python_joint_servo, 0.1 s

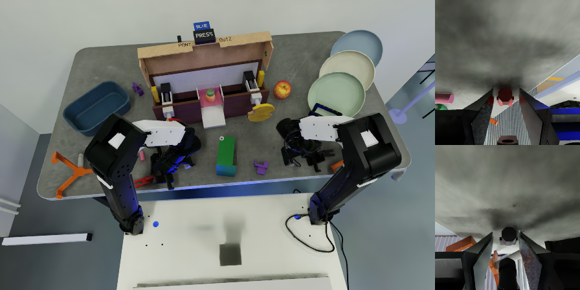R joints 17 92 40 -49 42 -71, 219 -361 15, 4 -69 -72, 100 5 1, 32. L joints -40 104 53 -72 -21 25, 160 250 14, -18 60 -78, -95 -30 -1, 34. Camera -150 31 819, 47 -1 -88, -5 -100 -1
right.servo_j([0.300, 1.613, 0.704, -0.848, 0.741, -1.238])
right.gripper.move(0.032)
left.servo_j([-0.691, 1.821, 0.933, -1.260, -0.367, 0.445])
left.gripper.move(0.034)

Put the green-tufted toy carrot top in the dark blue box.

right.servo_j([0.304, 1.604, 0.711, -0.870, 0.738, -1.232])
right.gripper.move(0.034)
left.servo_j([-0.693, 1.816, 0.943, -1.278, -0.368, 0.442])
